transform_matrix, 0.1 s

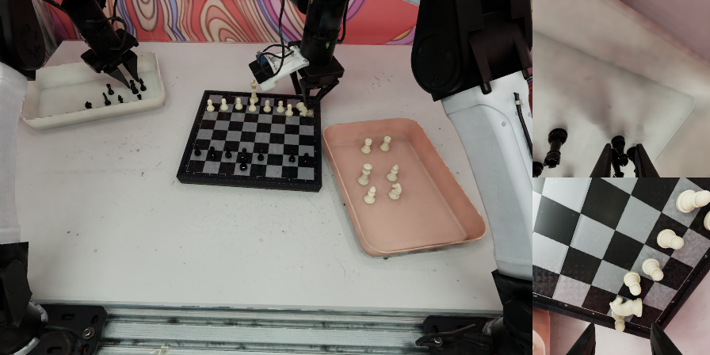R 431 -67 65, 4 10 -99, 92 37 7, 41. L 533 312 26, 18 -16 -97, 70 -67 24, 17. Camera -141 -8 483, 66 2 -75, 3 -100 0
right matrix: -0.379 0.924 0.038 0.431 0.922 0.374 0.099 -0.067 0.077 0.072 -0.994 0.065; gripper: 0.041
left matrix: 0.691 0.701 0.179 0.533 0.723 -0.672 -0.160 0.312 0.008 0.240 -0.971 0.026; gripper: 0.017

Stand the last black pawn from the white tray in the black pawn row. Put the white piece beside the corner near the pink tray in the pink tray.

right matrix: -0.373 0.926 0.054 0.435 0.925 0.366 0.105 -0.064 0.078 0.089 -0.993 0.053; gripper: 0.042
left matrix: 0.691 0.700 0.180 0.533 0.723 -0.673 -0.159 0.312 0.010 0.240 -0.971 0.026; gripper: 0.016
